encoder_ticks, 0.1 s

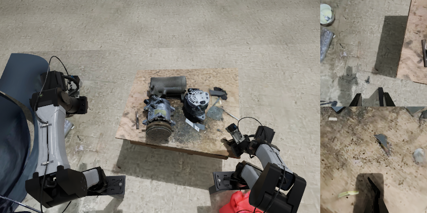R joints -31 58 12 -28 -31 -58, 180 -316 15, 48 31 -82, 53 -85 -1, 8. L joints 15 72 78 -70 7 14, 279 363 249, 45 0 -89, -1 -100 0, 26. Camera -122 48 901, 51 -2 -86, -4 -100 0
1701,2705,2189,1735,1696,1392,8,2217,2872,2933,1257,2126,2205,26

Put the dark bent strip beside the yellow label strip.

1699,2705,2189,1735,1694,1392,23,2217,2872,2933,1257,2126,2205,26
